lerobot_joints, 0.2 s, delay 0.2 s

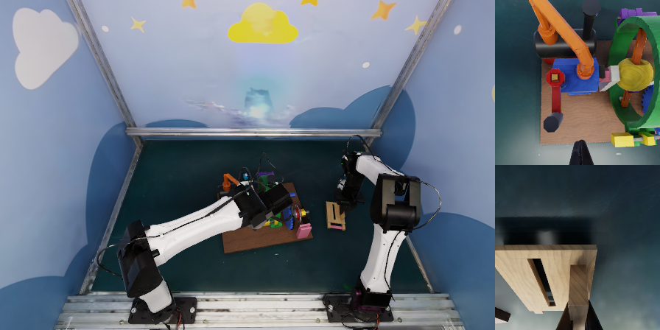R joints -5 122 90 -76 -1 3, 328 -334 38, -28 4 -96, -15 -99 0, 10. L joints -60 95 88 -70 -31 -66, 247 48 200, 56 9 -82, 16 -99 0, 0. Camera -132 60 879, 64 -2 -77, -1 -100 2
{"right_j1.pos": -4.9, "right_j2.pos": 121.8, "right_j3.pos": 90.1, "right_j4.pos": -75.9, "right_j5.pos": -0.6, "right_j6.pos": 3.4, "right_grip.pos": 10, "left_j1.pos": -59.5, "left_j2.pos": 95.1, "left_j3.pos": 88.1, "left_j4.pos": -69.6, "left_j5.pos": -31.4, "left_j6.pos": -65.9, "left_grip.pos": 0}

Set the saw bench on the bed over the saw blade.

{"right_j1.pos": 0.1, "right_j2.pos": 108.6, "right_j3.pos": 89.2, "right_j4.pos": -76.2, "right_j5.pos": 5.7, "right_j6.pos": 3.9, "right_grip.pos": 0, "left_j1.pos": -59.5, "left_j2.pos": 95.1, "left_j3.pos": 88.1, "left_j4.pos": -69.6, "left_j5.pos": -31.4, "left_j6.pos": -65.9, "left_grip.pos": 0}
